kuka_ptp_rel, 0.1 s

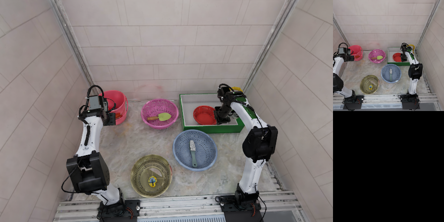R joints 5 114 109 -76 -2 92, 416 -263 161, 14 3 -99, 99 5 15, 36. L joints 13 92 84 -49 0 7, 407 392 210, 53 12 -84, -11 99 7, 60. Camera -126 82 909, 65 -3 -76, -4 -100 1

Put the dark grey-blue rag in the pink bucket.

R: GRIP(35.9)
